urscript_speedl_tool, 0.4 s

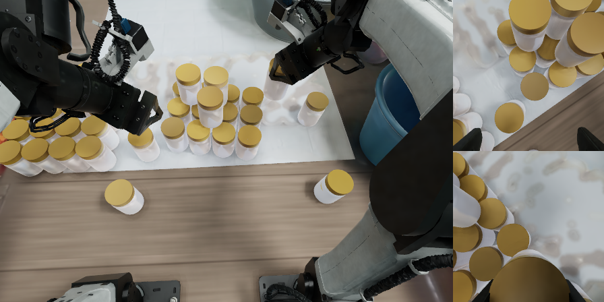R 133 368 398, -38 84 39, 75 4 66, 54. L -154 336 269, 28 83 48, 86 1 -51, 83. Camera 550, 2 89 46, 100 -2 0

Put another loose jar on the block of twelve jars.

speedl(in_tool([0.045, -0.101, 0.031, 0.00, 0.05, -0.19]), a=5) # right
rq_move(141) # right
speedl(in_tool([-0.166, -0.128, 0.023, -0.14, 0.05, 0.27]), a=5) # left
rq_move(29) # left
